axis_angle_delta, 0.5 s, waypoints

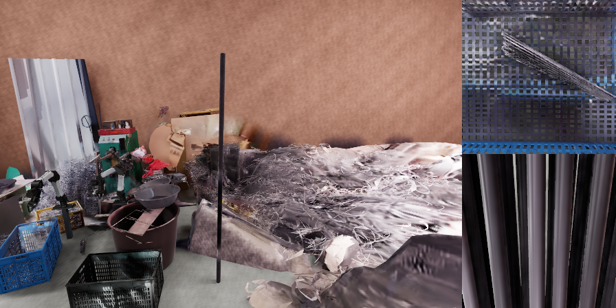R -33 -94 481, -34 0 -94, 84 -45 -30, 37. L -363 404 561, -13 38 -92, 96 26 -3, 95. Camera -2707 -1062 1608, 95 -19 -24, -19 -98 0

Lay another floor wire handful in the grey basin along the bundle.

right position: 7.1 -6.1 5.5; rotation: 0.11 0.08 -0.99 38.1; gripper: 0.0
